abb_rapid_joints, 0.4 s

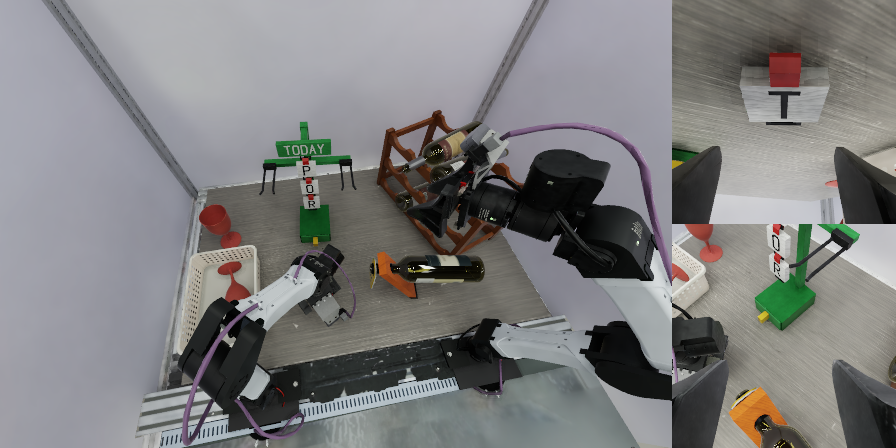R joints 40 66 99 -48 -1 -1, 244 -104 443, 73 62 -27, 65 -76 0, 69. L joints -42 93 55 -47 -12 111, 268 156 47, 20 9 -98, -46 89 -1, 72. Camera -27 107 824, 53 -8 -84, -17 -99 -1
T_ROB_R: MoveAbsJ [39.6,66.5,98.9,-47.8,-0.6,-0.5], vmax, fine, tool0;
T_ROB_R: g_MoveTo 69.1;
T_ROB_L: MoveAbsJ [-42.3,93.3,55.3,-46.6,-12.1,110.9], vmax, fine, tool0;
T_ROB_L: g_MoveTo 72.4;

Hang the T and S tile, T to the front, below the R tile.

T_ROB_R: g_MoveTo 70.2;
T_ROB_L: MoveAbsJ [-42.3,95.9,51.7,-41.1,-12.3,109.8], vmax, fine, tool0;
T_ROB_L: g_MoveTo 71.7;
